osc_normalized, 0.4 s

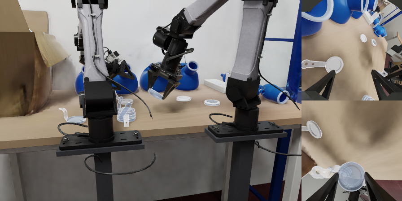R 235 6 83, 13 38 -92, -59 -71 -38, 60. L 381 112 95, 20 -79 -58, -60 -57 56, 89. Camera -577 173 276, 95 -17 -26, -17 -98 0

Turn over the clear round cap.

[-0.066, 0.005, -0.083, -0.367, -0.193, 0.194, -0.07, 0.092, 0.034, -0.071, 0.324, -0.222, -0.238, -0.96]
